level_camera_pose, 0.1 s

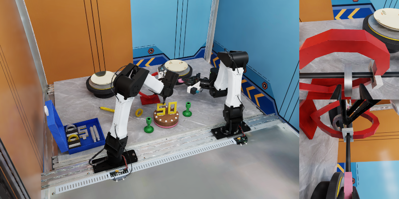R 198 802 1243, -95 3 31, 0 -100 8, 10. L 58 803 1196, -16 42 89, 98 -1 18, 26. Camera 920, 0 60 80, 100 0 0
R550701561405503531500400508010 L515701549484542589598499518026

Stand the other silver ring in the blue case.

R550700561405503531500400508000 L515701549483542589598500519000
